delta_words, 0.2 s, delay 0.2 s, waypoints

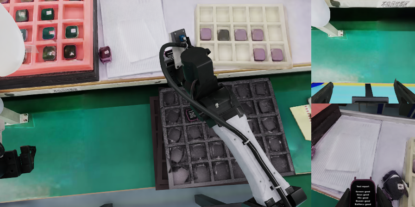R 49 619 335, -33 53 79, 93 1 38, 38. L -374 633 62, -5 89 46, 99 0 10, 92. Camera 949, 0 95 30, 100 0 0

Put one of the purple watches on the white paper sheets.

R left 29 up 4 away 56 tipaway 5 ccw 4 tipleft 1 close 11 L right 0
